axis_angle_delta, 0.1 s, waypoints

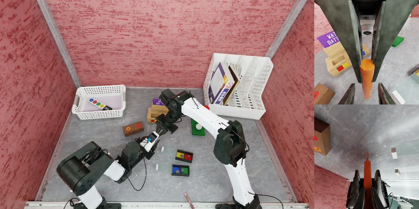R 311 48 130, -23 47 -85, -64 -73 -23, 12. L 305 66 95, 77 -60 -24, -64 -73 -23, 36. Camera -128 71 884, 64 -2 -77, 0 -100 2

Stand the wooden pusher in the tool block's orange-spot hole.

right position: 0.0 0.0 0.0; rotation: 0.24 0.56 0.79 0.2; gripper: 0.0
left position: 0.4 -0.2 -0.1; rotation: -0.14 -0.99 -0.02 0.4; gripper: 3.6
